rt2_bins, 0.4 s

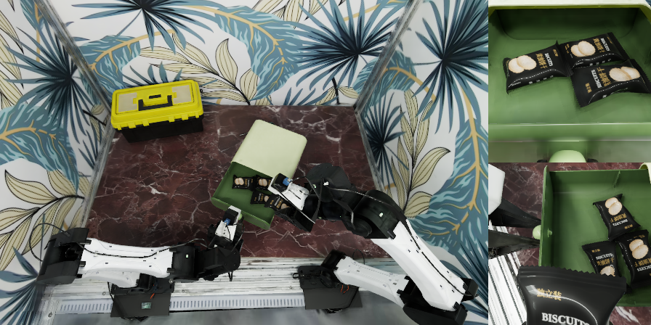R 139 -125 304, 31 60 -74, 89 -45 0, 38. L 145 -3 185, 83 -43 -36, -46 -89 0, 23. Camera -111 -10 962, 50 -2 -86, -3 -100 1

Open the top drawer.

0 128 128 128 128 128 128 155 121 132 128 128 128 128 208
